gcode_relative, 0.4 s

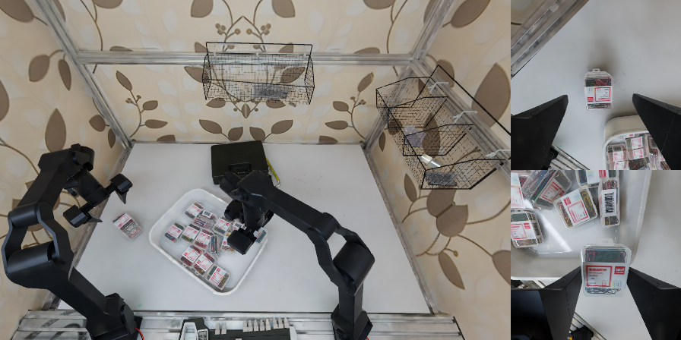R 244 -52 114, -3 -2 -100, 83 -56 -1, 47. L 314 417 128, 1 -2 -100, 80 -60 2, 79. Camera -57 -56 791, 64 1 -77, 1 -100 0

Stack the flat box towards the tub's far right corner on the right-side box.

T1 G91 G1 X35.7 Y-84.4 Z-8.2 A0.0 B0.8 C-29.4 S39.8
T2 G91 G1 X0.0 Y0.0 Z0.0 A0.0 B0.0 C0.0 S79.0
